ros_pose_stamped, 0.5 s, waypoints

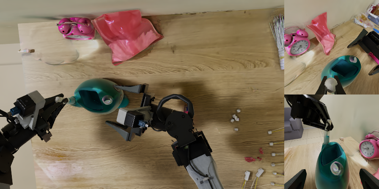R 338 207 117, -1 99 -15, 100 1 0, 92. L 324 328 153, 70 -54 -47, -48 -84 24, 13. Camera 480 134 809, -14 2 -99, 24 -97 -5
right_pose: {position: {x: 0.3376, y: 0.2071, z: 0.1171}, orientation: {x: -0.535, y: -0.538, z: -0.459, w: 0.462}}
right_gripper: {position: 0.0920}
left_pose: {position: {x: 0.3241, y: 0.3284, z: 0.1530}, orientation: {x: 0.843, y: -0.159, z: 0.458, w: 0.231}}
left_gripper: {position: 0.0134}

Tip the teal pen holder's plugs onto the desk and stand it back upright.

right_pose: {position: {x: 0.3382, y: 0.2071, z: 0.1145}, orientation: {x: -0.538, y: -0.538, z: -0.457, w: 0.461}}
right_gripper: {position: 0.0922}
left_pose: {position: {x: 0.3228, y: 0.3254, z: 0.1383}, orientation: {x: 0.844, y: -0.157, z: 0.456, w: 0.234}}
left_gripper: {position: 0.0000}
